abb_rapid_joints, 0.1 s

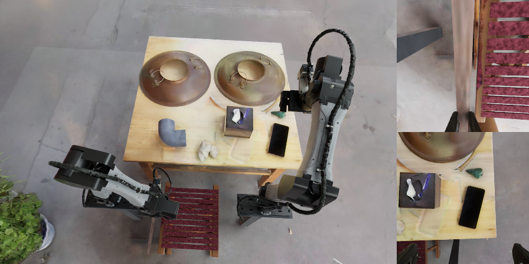R joints -14 77 98 -84 -5 -11, 273 -350 784, 45 -2 -89, -2 -100 1, 93. L joints -101 91 27 -31 1 -100, -34 139 427, 1 9 -100, -2 -100 -9, 12. Camera -193 -42 1437, 47 2 -88, 5 -100 1
T_ROB_R: MoveAbsJ [-13.7,77.0,98.0,-84.3,-5.0,-11.4], vmax, fine, tool0;
T_ROB_R: g_MoveTo 93.2;
T_ROB_L: MoveAbsJ [-101.3,91.0,26.8,-30.9,0.6,-100.2], vmax, fine, tool0;
T_ROB_L: g_MoveTo 11.6;

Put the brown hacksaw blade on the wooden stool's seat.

T_ROB_L: MoveAbsJ [-101.6,94.0,26.3,-22.2,0.3,-101.5], vmax, fine, tool0;
T_ROB_L: g_MoveTo 0.0;
